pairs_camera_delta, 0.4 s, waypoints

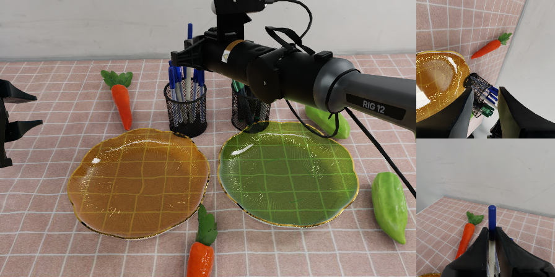R -27 -164 612, -52 -35 78, 85 -26 45, 8. L -264 -40 509, 25 -11 96, -21 -98 -5, 29. Camera 517, -3 -71 -70

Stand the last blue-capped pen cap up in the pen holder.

R: position x=+9 y=+36 z=+36 rotation rx=+0.4 ry=-0.6 rz=+0.0 grip=-8 | L: position x=+0 y=+1 z=+0 rotation rx=-0.1 ry=-0.3 rz=-0.1 grip=+1
